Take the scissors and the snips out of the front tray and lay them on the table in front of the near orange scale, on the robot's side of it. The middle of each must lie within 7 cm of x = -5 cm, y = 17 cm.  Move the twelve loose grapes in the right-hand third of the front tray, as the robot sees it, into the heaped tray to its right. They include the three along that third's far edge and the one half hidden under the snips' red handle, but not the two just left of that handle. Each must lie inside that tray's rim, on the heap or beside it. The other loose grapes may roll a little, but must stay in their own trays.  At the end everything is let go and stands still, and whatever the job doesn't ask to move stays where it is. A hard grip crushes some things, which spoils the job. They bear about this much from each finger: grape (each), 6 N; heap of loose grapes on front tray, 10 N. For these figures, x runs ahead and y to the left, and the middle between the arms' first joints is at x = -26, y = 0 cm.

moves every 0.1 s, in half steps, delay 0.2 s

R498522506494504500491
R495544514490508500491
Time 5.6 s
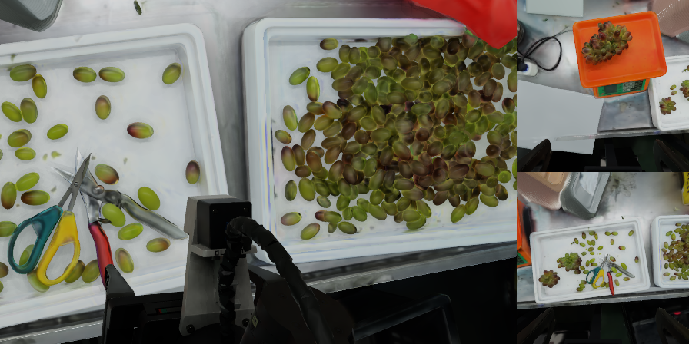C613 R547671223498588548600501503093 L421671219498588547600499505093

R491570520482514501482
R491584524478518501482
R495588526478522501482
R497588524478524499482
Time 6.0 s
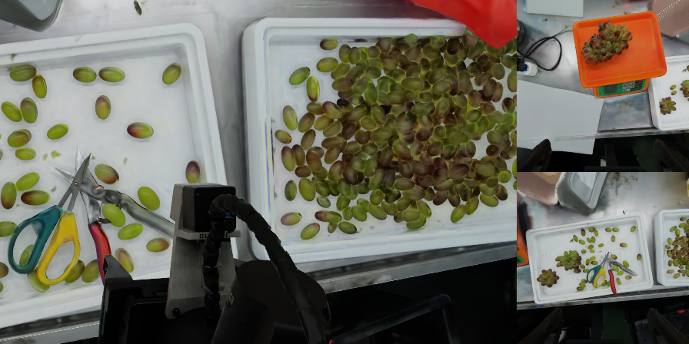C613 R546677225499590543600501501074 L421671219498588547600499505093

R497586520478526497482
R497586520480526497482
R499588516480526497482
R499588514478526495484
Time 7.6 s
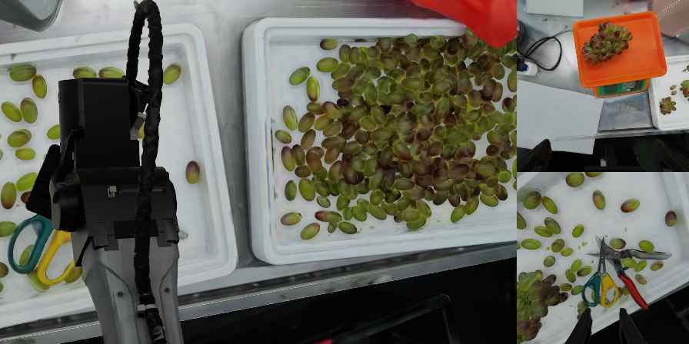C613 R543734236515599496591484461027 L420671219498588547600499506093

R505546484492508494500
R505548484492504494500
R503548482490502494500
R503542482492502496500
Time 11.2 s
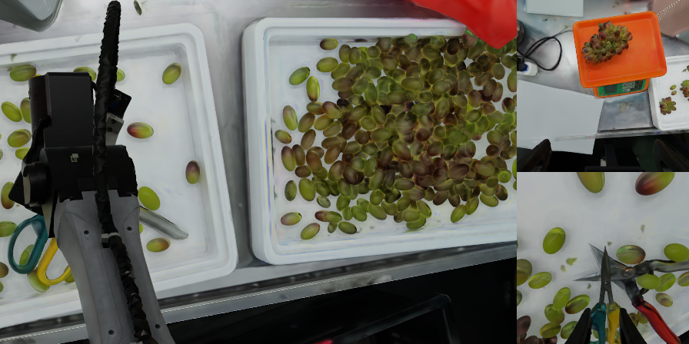C613 R543753234519598489587478456027 L420671219498588547600499506093

R508524498
R508522498
R508522496
R508520494
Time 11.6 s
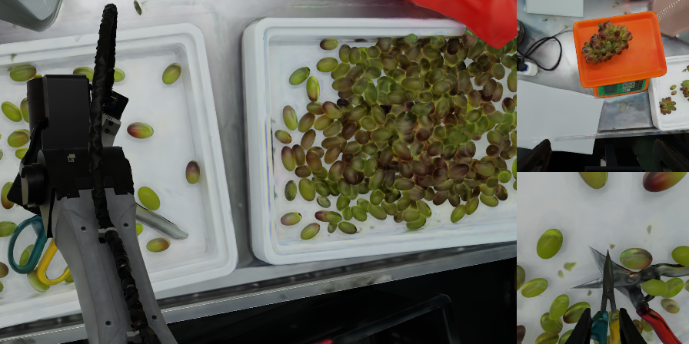C613 R543755234519598490587479456027 L420671219498588547600499506093

R508518494
R508514496
R506510496
R506508496
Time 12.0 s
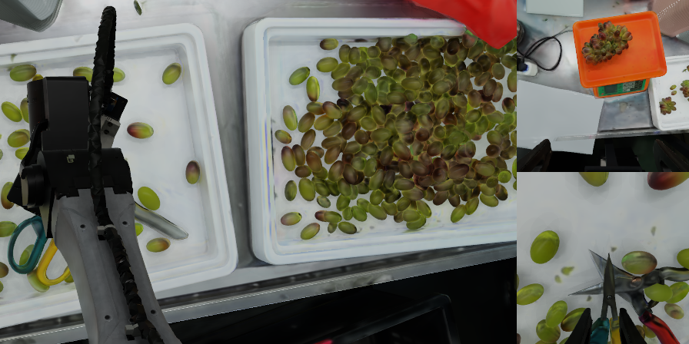C613 R544757234519598490587479456027 L420671219498588547600499506093

R506508496
R506508496
R506508494
R504506496
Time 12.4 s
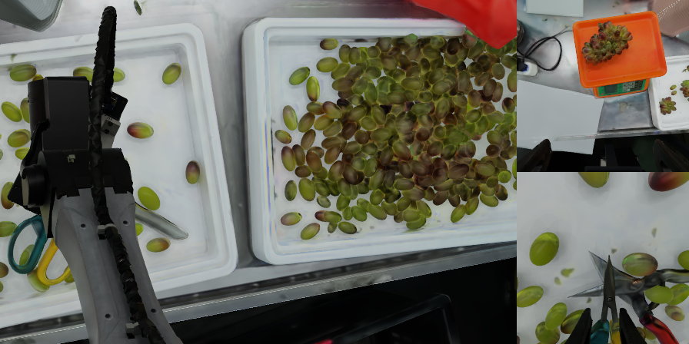C613 R544757234519598490587479456027 L420671219498588547600499506093

hold
hold
R500500500500500500491
R500498500500500500491
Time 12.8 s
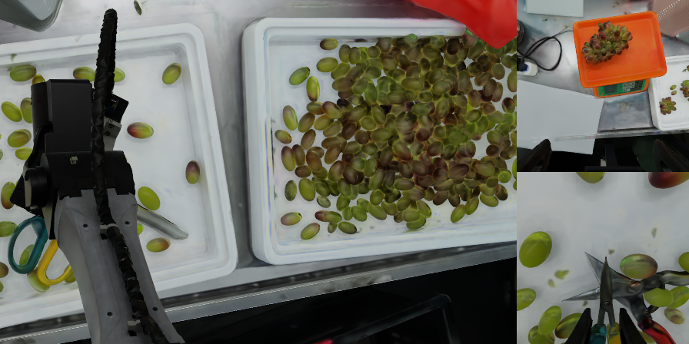C613 R544758233519598490588479457027 L420671219498588547600499506093

R498490500500500500484
R496480500500500500486
R494466502500500500489
R490450504500500500493
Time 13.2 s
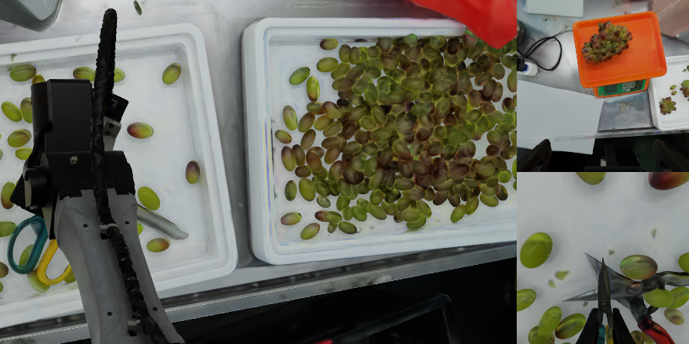C613 R544758233519598490588478457015 L420671219498588547600499506093

R492452508502500500493
R493456512504500500493
R494462510
R494466510506500500490
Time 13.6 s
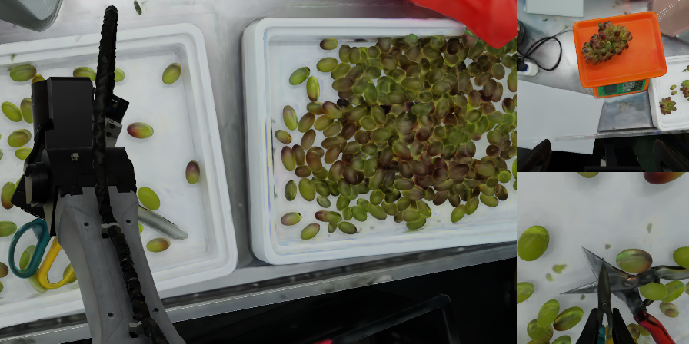C613 R544756232519597487588477458015 L420671219498588547600499506093

R493466512508500500490
R493466514508500500490
R493470514508500500490
R494482510
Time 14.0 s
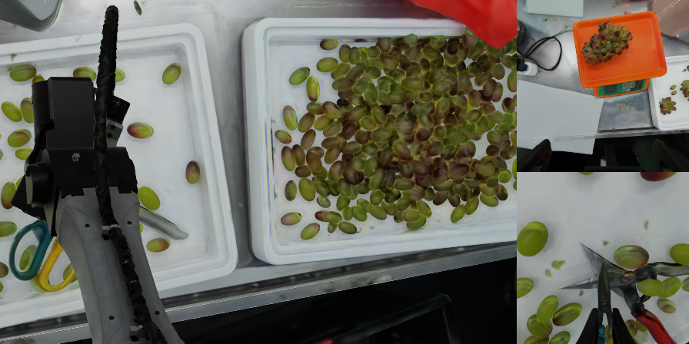C613 R544754232519597488588477458015 L420671219498588547600499506093

R496496502
R498502496
hold
hold
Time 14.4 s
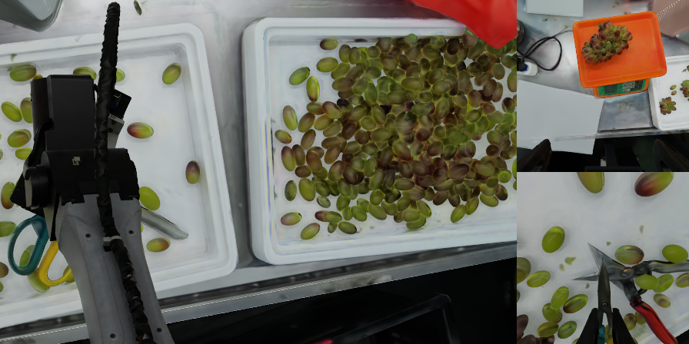C613 R544752234519598490588478458015 L420671219498588547600499506093

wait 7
R498480498
R496456498498498502490
R480434493498488504490
R466416494498476506490
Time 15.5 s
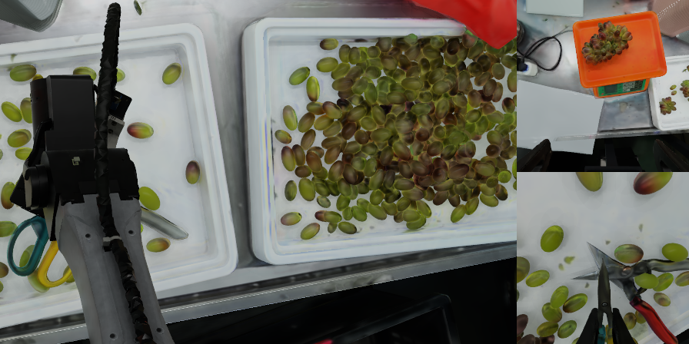C613 R544751233519597489588478458015 L420671219498588547600499506093

R447424488496462508490
R435442477492454510490
R425466469487448511490
R421478466487448513490
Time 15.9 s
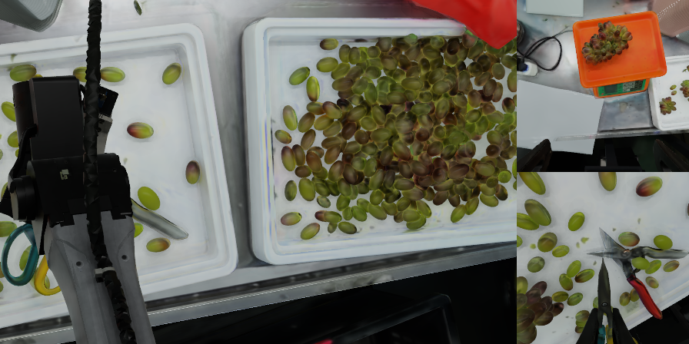C613 R537740233520598493593479470015 L420671219498588547600499506093

R421486468489446514490
R421490468489446514490
R421494468489446514490
R422498464489446514490
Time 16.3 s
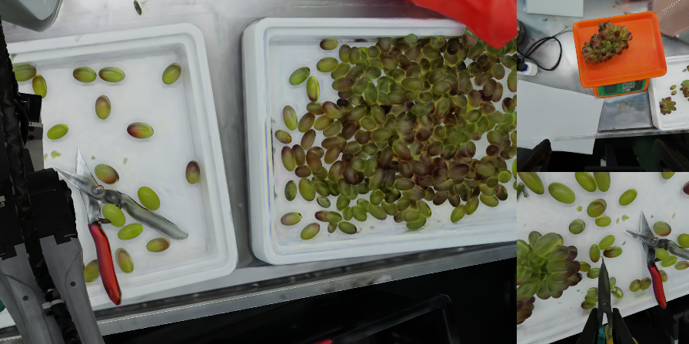C613 R524737229517598494598482497015 L420671219498588547600499506093

R422498464489446514490
R422498464489446514490
R421498466489446512490
R419496468491446512490
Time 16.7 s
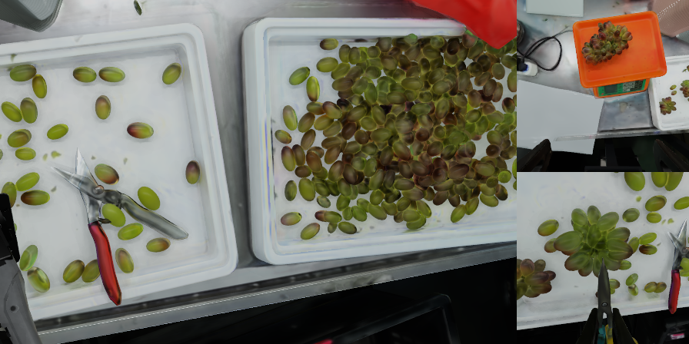C613 R511737224515599495596487524015 L420671219498588547600499506093

R419496470491446512490
R417496474491446514490
R417496478493446514490
R417500476491446512490
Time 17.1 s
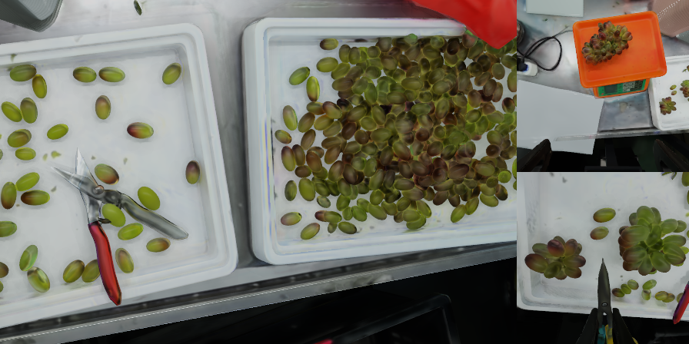C613 R499736219513599496586490550015 L420671219498588547600499506093

R417506474492446510490
R415510474490446510490
R417510474490444510490
R417510474492444510490
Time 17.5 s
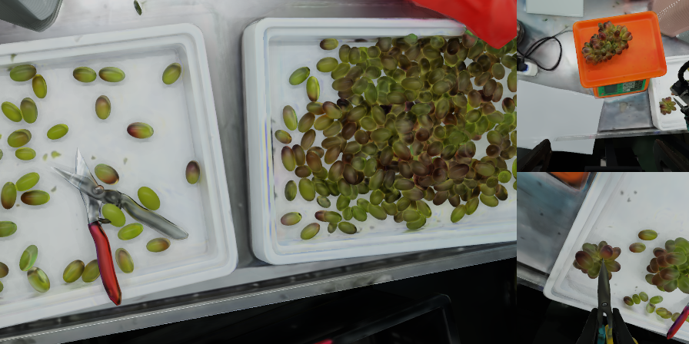C613 R487735215510600499570494571015 L420671219498588547600499506093

R417508474492444508490
R415510472492444508490
R415510474492444508490
R417510472492444508490
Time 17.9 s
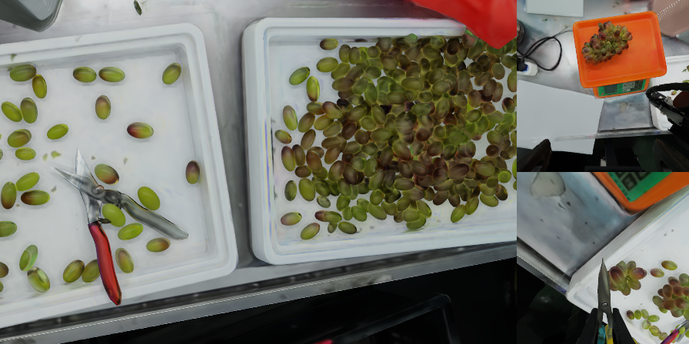C613 R474735211507600501548496588015 L420671219498588547600499506093

R419512472492444506490
R419514470492444506490
R421528470494444506490
R427540471494442506490
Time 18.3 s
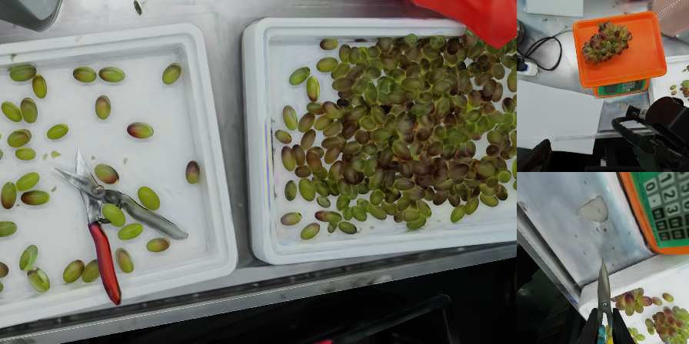C613 R461735208503600502523497597015 L420671219498588547600499506093

R437560475494442506490
R441574483496442506490
R450586492496448508490
R458592494498454510490
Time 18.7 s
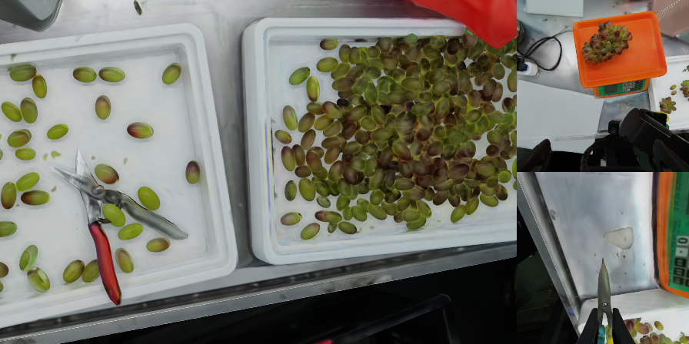C613 R452741203503600502496498600015 L420671219498588547600499506093

R470596497498468508490
R480602495496478506490
R484590495496486506490
R486576495494490506490
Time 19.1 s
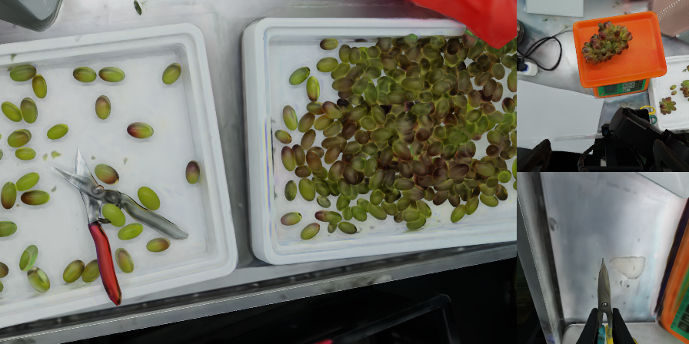C613 R449751203501600503481497598015 L420671219498588547600499506093

R488550495494494506515
R488534495494494506515
R492526494494496504512
R496526490492496502500
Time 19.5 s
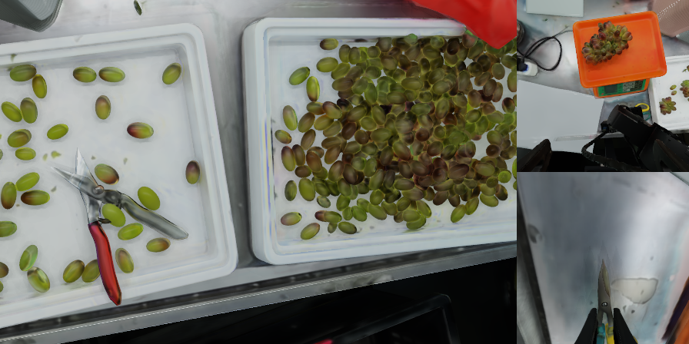C613 R448759204499600504478496597028 L420671219498588547600499506093

R500526490492496500500
R501526488492496500500
R500500490492496500500
R502470492
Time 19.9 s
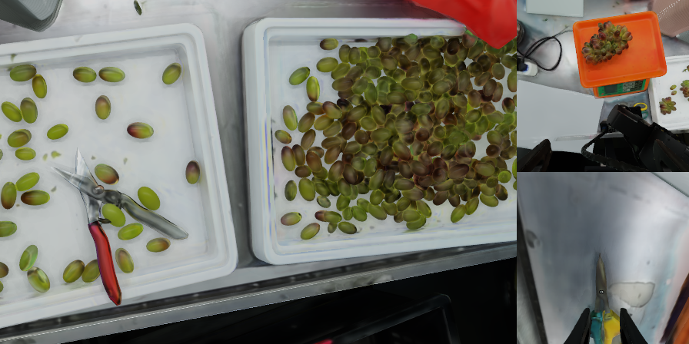C613 R447761204499600503477496597028 L420671219498588547600499506093

R504436496496506500500
R504408500498512502500
R510386508502524504500
R517374513504534506500
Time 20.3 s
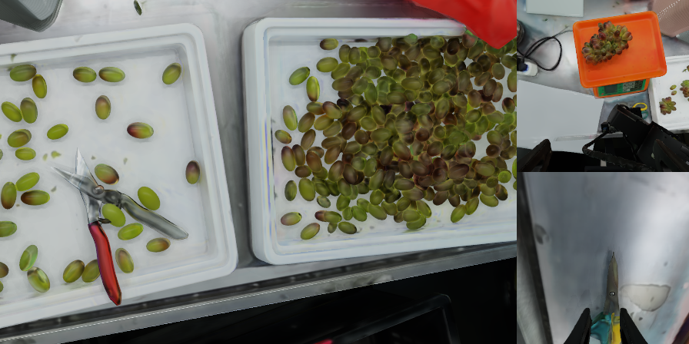C613 R449760202502600499477501597028 L420671219498588547600499506093

R539386514502540506500
R559404517500544502500
R579428518500546500500
R590446512498548498500
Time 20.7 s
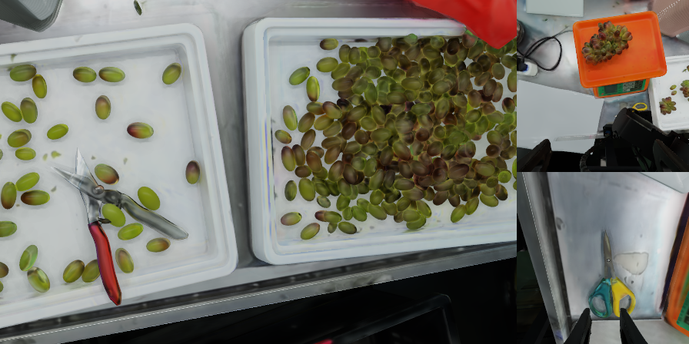C613 R452745203499600501491499600028 L420671219498588547600499506093

R594460510498546498500
R589466514500546500500
R587470516502546502500
R583474518504544504500
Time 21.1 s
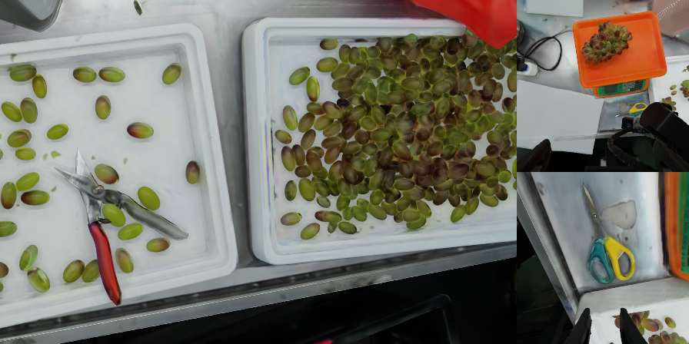C613 R465741205502600499510501599028 L420671219498588547600499506093

R579474522506544504500
R577476524508544506500
R577478524508544506500
R579478524508544504500
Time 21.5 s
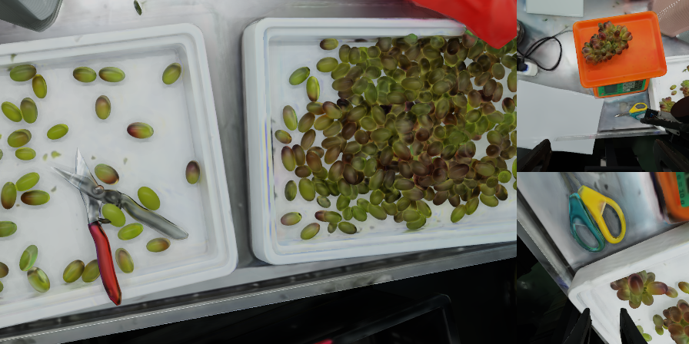C613 R481740207503600497533502594028 L420671219498588547600499506093

R577480524508542504500
R577480524508542504500
R581482522506542502500
R581482524508542502500
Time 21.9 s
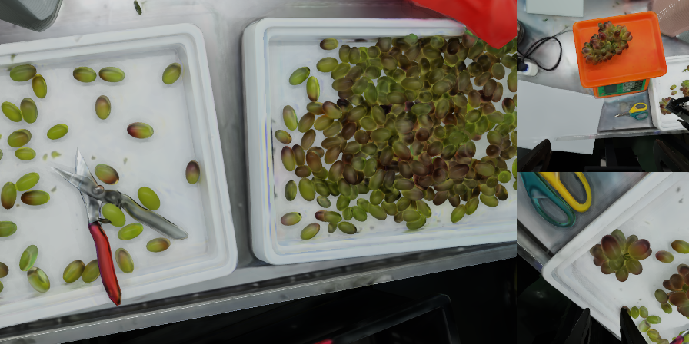C613 R495740209502600497552502585028 L420671219498588547600499506093

R581482522508542502500
R583484520508540502500
R583484522508540500500
R583484522508540500500
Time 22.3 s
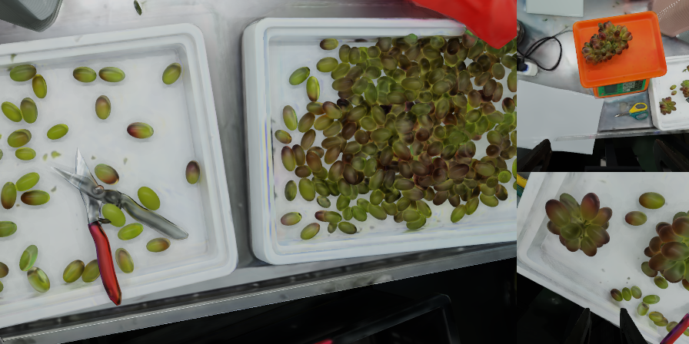C613 R507740212502600496567501574028 L420671219498588547600499506093

R583484520506540500500
R585484520506540498500
R585486518506540498500
R585488516506538498500
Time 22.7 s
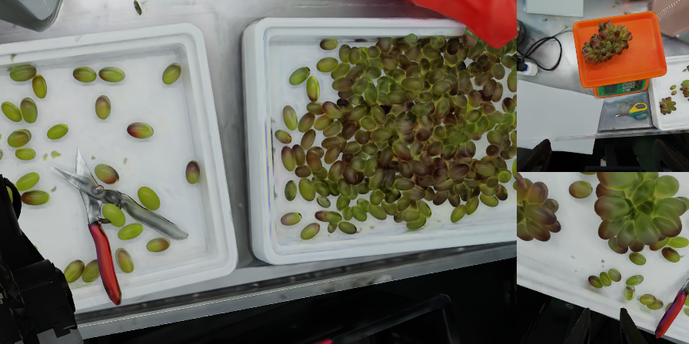C613 R523739215501600497583501556028 L420671219498588547600499506093

R585492514506538498500
R587494516506538496500
R585502516506536496500
R579508516506532496500
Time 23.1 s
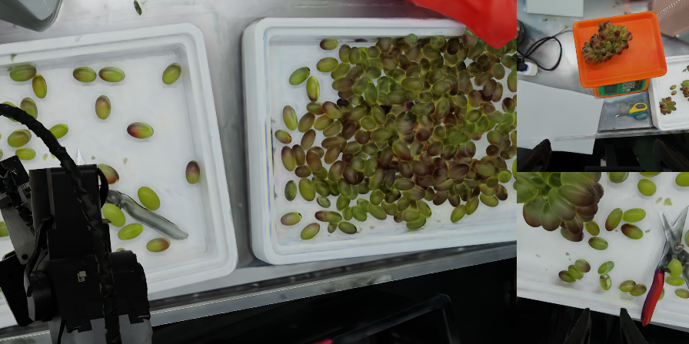C613 R536739217500600497593501537028 L420671219498588547600499506093

R557510513504524496500
R542522510502514496500
R532528509502508496500
R530532507502506496500
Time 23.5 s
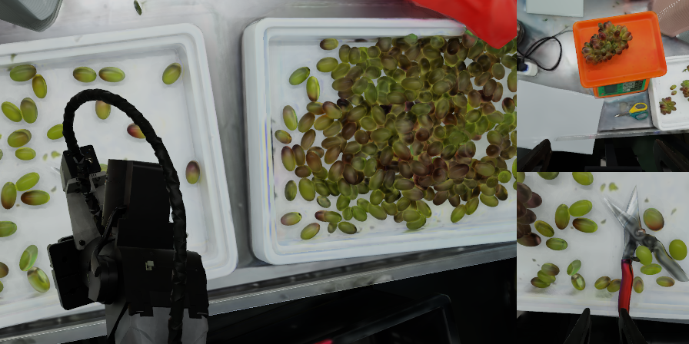C613 R546741219500600498598501522028 L420671219498588547600499506093

R530528507502506496500
R526520509504504496500
R522514509504502494500
R520514507504502496500
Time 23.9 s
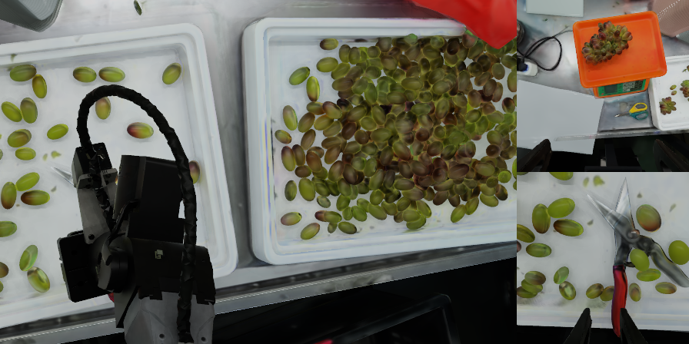C613 R549747219499600497598501520028 L420671219498588547600499506093

R522514505
R522514503
R520512503502504496500
R516508503
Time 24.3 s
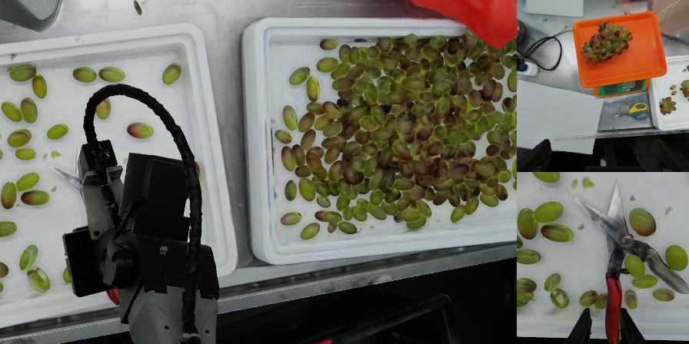C613 R551749220500600499598501519028 L420671219498588547600499506093

R512504503
R510500500
R510500498
R510500498
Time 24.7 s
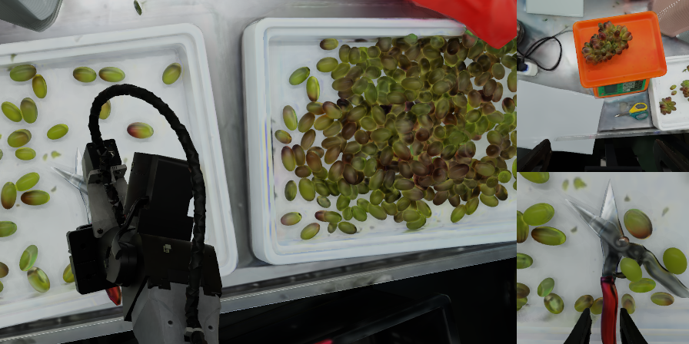C613 R551750221500600499598500518028 L420671219498588547600499506093

R510498498
R508498498
R506498500
R504498500
